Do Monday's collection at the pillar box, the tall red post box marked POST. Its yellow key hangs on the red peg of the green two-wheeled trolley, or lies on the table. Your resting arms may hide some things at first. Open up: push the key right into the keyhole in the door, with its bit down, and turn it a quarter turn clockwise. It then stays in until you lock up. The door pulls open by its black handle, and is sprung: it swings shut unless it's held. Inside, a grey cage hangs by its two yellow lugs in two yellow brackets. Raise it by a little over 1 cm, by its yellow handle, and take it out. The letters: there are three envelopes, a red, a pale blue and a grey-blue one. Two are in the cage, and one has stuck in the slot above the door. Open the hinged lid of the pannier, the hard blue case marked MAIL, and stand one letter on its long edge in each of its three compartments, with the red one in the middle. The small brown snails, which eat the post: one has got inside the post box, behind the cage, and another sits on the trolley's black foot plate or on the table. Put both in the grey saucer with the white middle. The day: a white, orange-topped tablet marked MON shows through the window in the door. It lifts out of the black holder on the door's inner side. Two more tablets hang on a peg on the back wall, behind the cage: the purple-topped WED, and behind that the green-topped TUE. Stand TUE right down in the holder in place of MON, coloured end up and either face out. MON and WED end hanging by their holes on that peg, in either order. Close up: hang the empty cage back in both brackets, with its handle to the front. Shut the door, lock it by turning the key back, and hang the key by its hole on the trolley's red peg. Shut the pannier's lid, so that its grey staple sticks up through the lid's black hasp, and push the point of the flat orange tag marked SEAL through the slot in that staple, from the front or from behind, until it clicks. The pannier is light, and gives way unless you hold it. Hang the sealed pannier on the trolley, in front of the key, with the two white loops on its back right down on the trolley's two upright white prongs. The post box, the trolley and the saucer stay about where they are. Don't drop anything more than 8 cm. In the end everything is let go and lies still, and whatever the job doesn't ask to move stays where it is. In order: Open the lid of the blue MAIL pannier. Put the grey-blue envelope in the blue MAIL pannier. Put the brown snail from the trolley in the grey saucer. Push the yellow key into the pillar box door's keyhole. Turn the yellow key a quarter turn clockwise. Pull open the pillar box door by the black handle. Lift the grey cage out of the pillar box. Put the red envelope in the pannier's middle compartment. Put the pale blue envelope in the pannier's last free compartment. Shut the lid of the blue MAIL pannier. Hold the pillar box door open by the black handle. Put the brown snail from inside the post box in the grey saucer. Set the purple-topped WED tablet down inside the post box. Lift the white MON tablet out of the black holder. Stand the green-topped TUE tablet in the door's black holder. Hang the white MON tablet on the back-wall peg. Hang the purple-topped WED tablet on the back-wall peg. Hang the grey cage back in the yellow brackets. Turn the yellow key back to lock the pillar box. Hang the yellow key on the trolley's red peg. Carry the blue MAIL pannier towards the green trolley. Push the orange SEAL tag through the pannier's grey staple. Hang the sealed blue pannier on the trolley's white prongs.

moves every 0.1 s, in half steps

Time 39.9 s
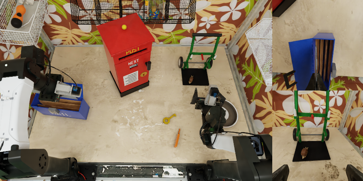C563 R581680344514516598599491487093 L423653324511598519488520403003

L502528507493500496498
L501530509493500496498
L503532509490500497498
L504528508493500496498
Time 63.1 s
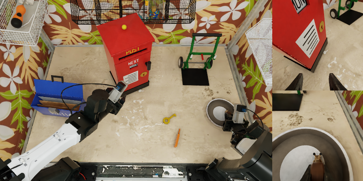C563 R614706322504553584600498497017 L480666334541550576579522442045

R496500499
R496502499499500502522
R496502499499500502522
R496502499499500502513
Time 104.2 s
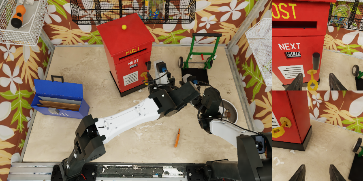C563 R545676349444526578581501558040 L513643347466522591594498535045

R496482499508496501500
R494482498508498501500 L501504498
R494482500508498501500
R496482499506498500500
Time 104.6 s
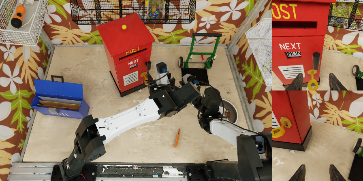C563 R545676349443526578581501558040 L513643346466521592593498536045

R496484499506498500500
R496484499506498500500
R496486499506498500500
R496486499506498500500
R496486499506498500500 L492506518
R496486499506498500500 L485508533497500503500
R496486499506498500500 L485508533
R496486499506498500500 L483496539
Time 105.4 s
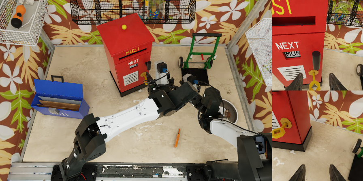C563 R545675349443525579581500558040 L512646349464520591593503536045

R496488499506498500500 L486492538500500494500
R496492499 L488494536501502492500
L493488527501504490500
L495490523501504490500
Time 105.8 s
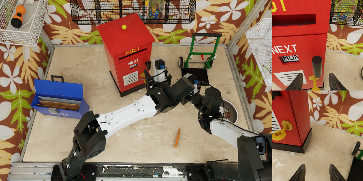C563 R545674349443523579581499559040 L511648353463520591593505537045

L495484522501504490500
L493480523502504488500
L490482526502504488500
L490484526499504489500
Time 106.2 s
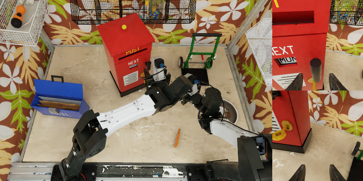C563 R545674349443523579581499559040 L510649355463520591593505537045

L491478522500504487500
L495474517502504488500
L498474512502504488500
L499474508502504488500
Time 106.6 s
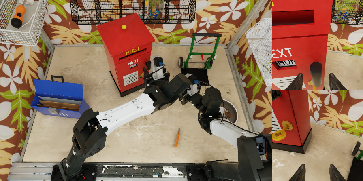C563 R545674349443523579581499559040 L509649357463520591593506537045

L499476508502504488500
L498476508502504488500
L498476508502504488500
L498476508502504488500
L498476508502504488500
L498476508502504488500
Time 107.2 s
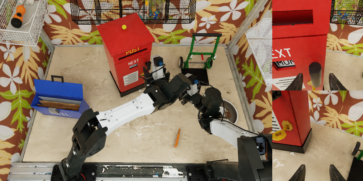C563 R544673349443523579581499559040 L510649357464521591593505536045

L496476507502504488500
L496476505503502490500
L494476505503502490500
L495476503503502490500
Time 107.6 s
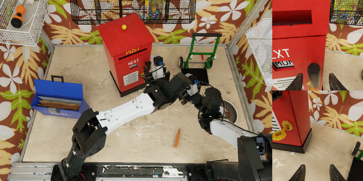C563 R544673349443523579581499559040 L510649357464521591593504536045

L495476503503502490500
L493476502503502490500
L493476502502502492500
L493476502501502492500
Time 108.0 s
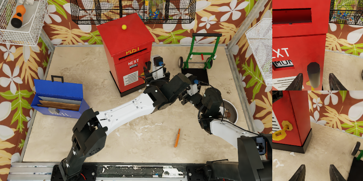C563 R544674349443523579581499559040 L510649357464521591593505536045

L493474502503502490500
L493474502503502490500
L492472504503502490500
L492472504503502490500
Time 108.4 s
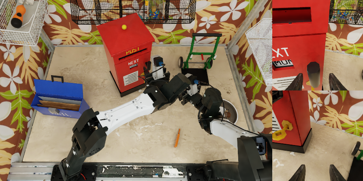C563 R545674349443523579581499559040 L510650357464521591593505535045

L493472502503502490500
L493472502501502490500
L493472502501500490500
L493472502501500490500
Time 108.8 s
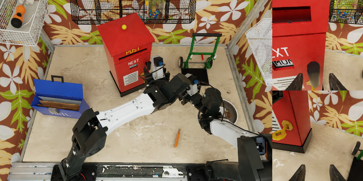C563 R545674349443523579581499559040 L510650357464521591593505535045

L492470504503502490500
L494470505504502489500
L494472505504502489500
L494472505503500490500
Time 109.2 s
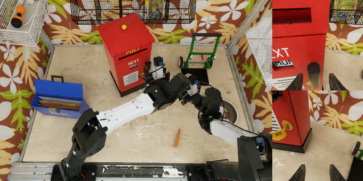C563 R545674349443523579581499559040 L510649357464521591593505535045

L493472502503500490500
L492462506503502490500
L489450509503502490500
L489450509503500490500
L489450507504500489500
L493460502504502489500
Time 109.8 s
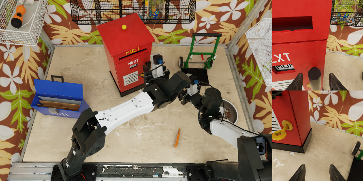C563 R545674349443523579581499559040 L509648358464521591593505536045

L496476499503502490500
L497484497503502490500
L499488497503502490500
L497486497503502490500
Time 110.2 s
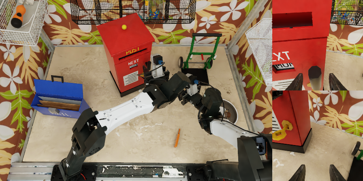C563 R545674349443523579581499559040 L509649358464521591593506536045

L496480499504502489500
L496478501504500489500
L496474501504500489500
L496474501504500489500
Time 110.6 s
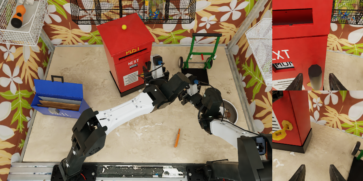C563 R545674349443523579581499559040 L509649358464521591593505536045

L496474501504502489500
L496472501504502489500
L497472501504502489500
L497474501503502490500
L497474501503502490500
L496474501503502490500
L497472501504502489500
L498474499504502489500
L498474499504502489500
L496474501503502490500
L496472501503502490500
L496474501503502490500
L496474501504502489500
L496474501504502489500
L496474501503502490500
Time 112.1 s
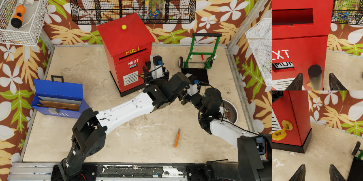C563 R545674349443523579581499559040 L509649358464521591593505536045

L498474499503502490500
L496474499503502490500
L496474501503502490500
L496474501503502490500
L496474501503502490500
L494464500503502490500
L491452501503502490500
L493454502503502490500
L493454502503502490500
L496460499504502489500
L498470499503502490500
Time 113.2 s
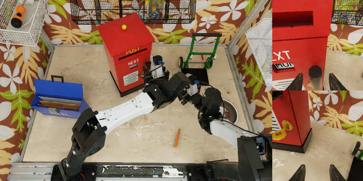C563 R545674349443523579581499559040 L509649358464521591593505536045

L499474497504502489500
L498478499504502489500
L498478499504502489500
L497478501504502489500
L497478501503502490500
L496478501503502490500
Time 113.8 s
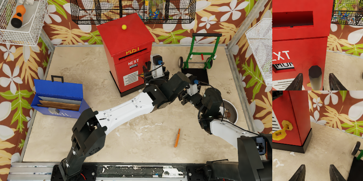C563 R545674349443523579581499559040 L509649358464521591593505536045

L496478501503502490500
L496478499503502490500
L496476501503502490500
L496474501503502490500
L496476501503502490500
L496476499503502490500
L496476499503502490500
L496476501503502490500
L496474501503500490500
L496476501503502490500
L496476501503502490500
L496474501503502490500
